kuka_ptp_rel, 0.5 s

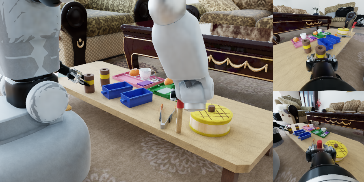R joints -21 -4 -59 97 68 30 -24, 372 -400 336, 68 53 -51, 62 -79 0, 44. L joints 77 -27 -9 -102 -39 -3 15, 412 194 240, 60 -62 -50, -72 -70 0, 67. Camera -434 -880 733, 70 61 -37, 66 -75 1

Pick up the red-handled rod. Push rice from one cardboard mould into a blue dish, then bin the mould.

R: PTP_REL {A1 0.08, A2 -0.22, A3 0.12, A4 0.25, A5 0.19, A6 -0.35, A7 -0.12}
R: GRIP(0.0)
L: PTP_REL {A1 -0.02, A2 0.00, A3 0.01, A4 0.03, A5 0.00, A6 0.03, A7 0.06}
L: GRIP(11.4)
